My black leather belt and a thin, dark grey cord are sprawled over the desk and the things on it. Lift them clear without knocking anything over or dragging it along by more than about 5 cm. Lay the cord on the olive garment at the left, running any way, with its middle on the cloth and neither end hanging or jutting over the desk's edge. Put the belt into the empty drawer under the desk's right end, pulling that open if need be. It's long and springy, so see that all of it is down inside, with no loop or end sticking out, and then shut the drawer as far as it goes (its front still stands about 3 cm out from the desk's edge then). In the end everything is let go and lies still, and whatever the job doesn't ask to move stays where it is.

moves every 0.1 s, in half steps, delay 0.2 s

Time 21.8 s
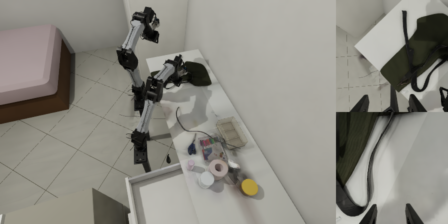C556 R519746481519596522566504425039 L476685527524587543588500452050

R476524522497500495500
R478524520
R482524519497502495500
R484524519
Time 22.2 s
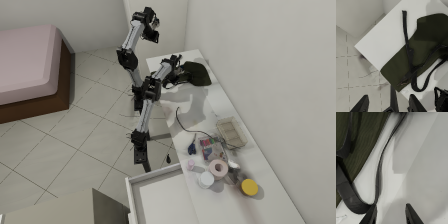C556 R514747483521595521567502426039 L476685527524587543588500452050

R482524519
R482524519496500497500
R485524515
R491524515
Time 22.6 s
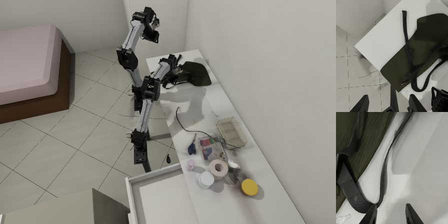C556 R512747485522595521568501426039 L476685527524587543588500452050

R496524511
R498524510
R496524509
R496524509
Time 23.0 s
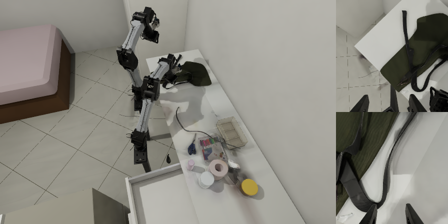C556 R511747486522595521568500427039 L476685527524587543588500452050

R497520507
R497512506
R501500506
R503494505
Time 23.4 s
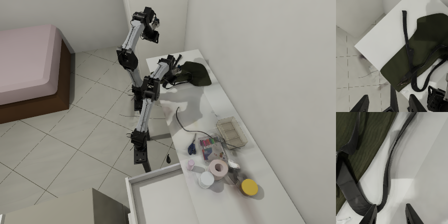C556 R510749486522596519568499427039 L476685527524587543588500452050

R503496505
hold
hold
R499526508497502504500
